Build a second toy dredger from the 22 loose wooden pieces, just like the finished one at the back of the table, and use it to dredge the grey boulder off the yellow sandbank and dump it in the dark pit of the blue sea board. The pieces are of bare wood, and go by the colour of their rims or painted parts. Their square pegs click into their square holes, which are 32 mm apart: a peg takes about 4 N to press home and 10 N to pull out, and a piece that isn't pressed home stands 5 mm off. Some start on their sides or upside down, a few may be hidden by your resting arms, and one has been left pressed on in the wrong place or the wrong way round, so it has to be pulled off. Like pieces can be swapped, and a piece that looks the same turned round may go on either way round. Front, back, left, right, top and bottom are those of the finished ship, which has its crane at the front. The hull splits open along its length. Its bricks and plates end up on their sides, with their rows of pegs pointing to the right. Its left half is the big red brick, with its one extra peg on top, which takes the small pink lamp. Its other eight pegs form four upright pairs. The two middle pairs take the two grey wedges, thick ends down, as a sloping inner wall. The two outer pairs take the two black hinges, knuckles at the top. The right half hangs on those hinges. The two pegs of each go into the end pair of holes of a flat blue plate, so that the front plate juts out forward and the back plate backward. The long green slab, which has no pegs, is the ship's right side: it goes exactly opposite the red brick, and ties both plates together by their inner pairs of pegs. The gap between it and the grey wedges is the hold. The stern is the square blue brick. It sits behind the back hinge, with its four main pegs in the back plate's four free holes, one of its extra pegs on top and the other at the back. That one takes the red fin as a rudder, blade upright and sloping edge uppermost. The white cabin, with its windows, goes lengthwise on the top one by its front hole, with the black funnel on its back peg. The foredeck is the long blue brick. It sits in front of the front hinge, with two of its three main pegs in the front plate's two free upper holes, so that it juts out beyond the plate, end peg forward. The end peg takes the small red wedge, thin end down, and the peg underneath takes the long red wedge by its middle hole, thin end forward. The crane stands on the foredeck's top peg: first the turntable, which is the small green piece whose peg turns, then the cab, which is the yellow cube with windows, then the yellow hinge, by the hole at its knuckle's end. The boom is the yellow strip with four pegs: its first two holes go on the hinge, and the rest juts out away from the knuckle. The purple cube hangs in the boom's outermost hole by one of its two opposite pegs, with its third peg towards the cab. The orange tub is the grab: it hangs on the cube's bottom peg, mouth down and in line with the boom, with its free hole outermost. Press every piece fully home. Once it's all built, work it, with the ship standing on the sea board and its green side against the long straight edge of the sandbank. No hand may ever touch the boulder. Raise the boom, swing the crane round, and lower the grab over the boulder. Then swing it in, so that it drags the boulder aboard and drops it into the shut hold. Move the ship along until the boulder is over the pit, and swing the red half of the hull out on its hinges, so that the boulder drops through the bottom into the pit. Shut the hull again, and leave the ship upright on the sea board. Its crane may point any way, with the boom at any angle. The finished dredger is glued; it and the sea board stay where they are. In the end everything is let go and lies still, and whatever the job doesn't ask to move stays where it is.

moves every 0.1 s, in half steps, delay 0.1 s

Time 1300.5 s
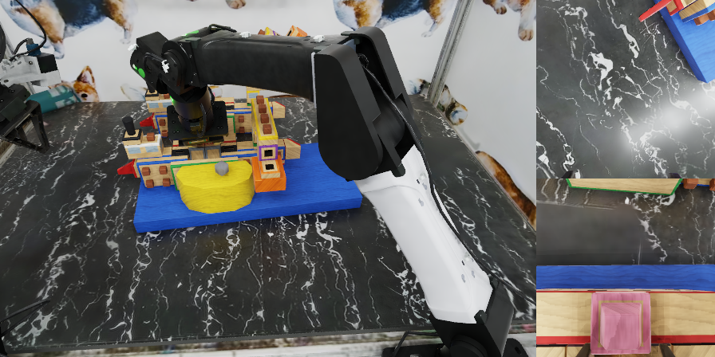C541 R469599391496587550599496515037 L408581362517597520590493458051

R501368496512502514500
R520356502513504518500 L504458507500498503500
R540352502513504518500 L510416515503496506500
R561350509513504518500 L539402532507486513500
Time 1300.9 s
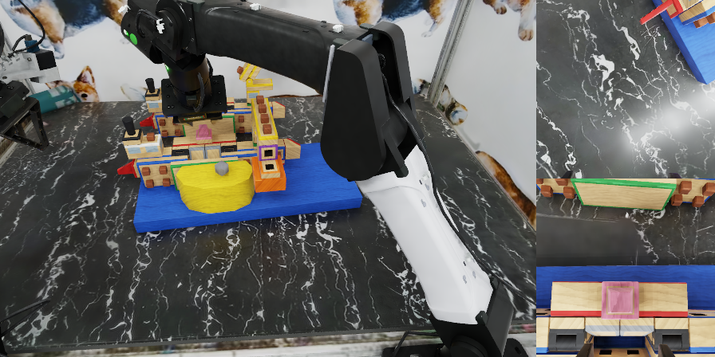C541 R470585391493585552599500515037 L408574365515596524591496458051

R572346514516504521500 L570424531505478518500
R577366518516502518500 L585470521499472516505
R571386516514500517500 L575494523497466514505
R558406512513496515500 L558502526502460513500
